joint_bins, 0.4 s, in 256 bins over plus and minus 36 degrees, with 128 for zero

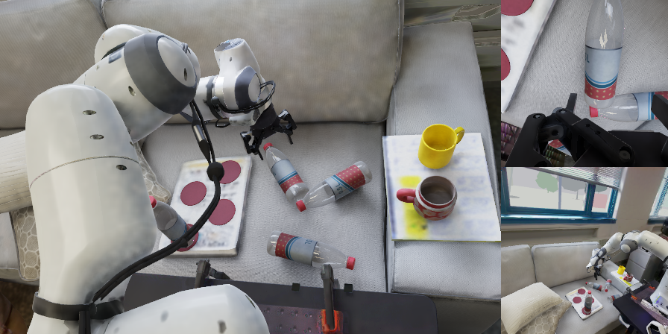R joints 25 72 -20 -83 20 138 145, 598 58 145, -20 -13 -97, 56 -83 -1, 84. Camera 0 -212 1069, 48 30 -82, 15 -95 -26

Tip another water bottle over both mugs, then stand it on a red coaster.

124 150 130 151 129 127 131 255
